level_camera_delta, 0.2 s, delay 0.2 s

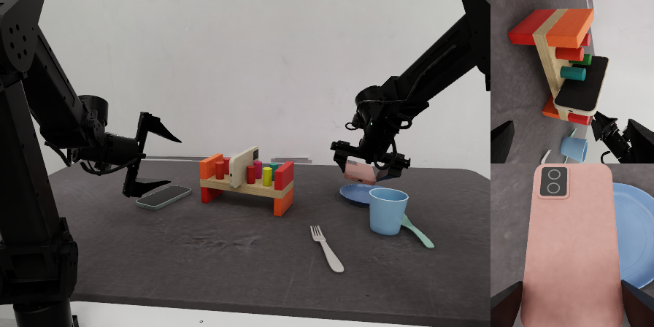R 277 255 807, 0 78 63, 95 20 -25, 74. L -163 200 730, 72 34 61, 25 -94 23, 87. Camera 346, 0 27 96, 100 0 0

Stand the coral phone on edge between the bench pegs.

R442454484517503535459 L500500500500500500501
